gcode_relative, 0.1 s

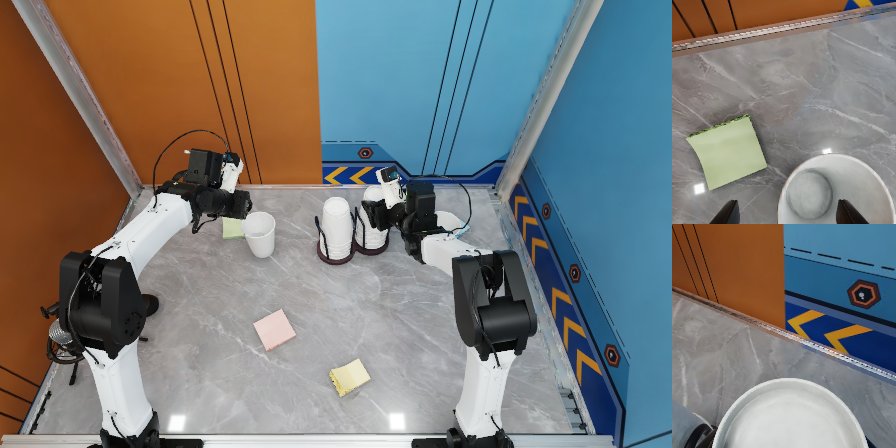R 548 -160 162, 82 46 -34, 49 -87 -2, 66. L 526 183 170, 62 -21 -76, -26 -96 6, 50. Camera -129 -60 878, 64 0 -77, 0 -100 0

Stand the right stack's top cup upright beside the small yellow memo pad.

T1 G91 G1 X0.4 Y-0.3 Z0.2 A0.1 B-0.1 C-0.3 S55.8
T2 G91 G1 X-8.0 Y-1.8 Z0.9 A1.6 B-2.9 C-2.5 S90.5
